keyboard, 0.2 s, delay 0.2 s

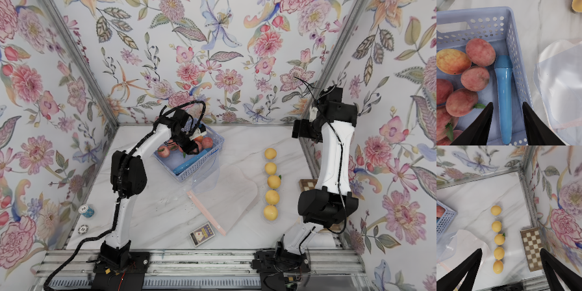R 344 563 513, 10 88 46, 98 0 -22, 92. L -114 766 609, 42 89 18, 55 -9 -83, 48. Camera 880, 0 77 64, 100 0 0

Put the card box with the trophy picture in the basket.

L> d2 r25 s41 j1 z7
